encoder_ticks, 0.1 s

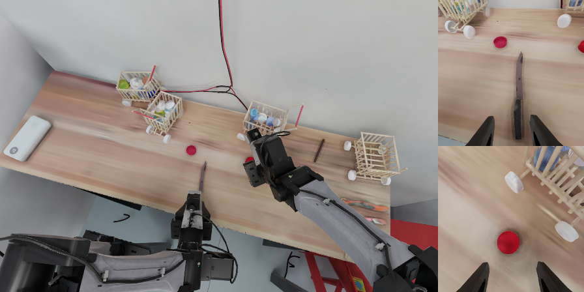R joints 41 108 70 -22 5 1, 347 -24 55, 42 26 -87, 60 -80 5, 56. L joints -80 94 42 -44 -54 -93, 180 123 59, 80 21 -57, 20 -98 -7, 41. Camera 109 33 751, 35 9 -93, 25 -97 0
2512,3278,2841,1798,2106,2062,56,1139,3112,2520,1552,1428,995,41

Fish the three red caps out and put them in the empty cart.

2505,3315,2859,1817,2060,2047,56,1125,3179,2516,1604,1383,933,40
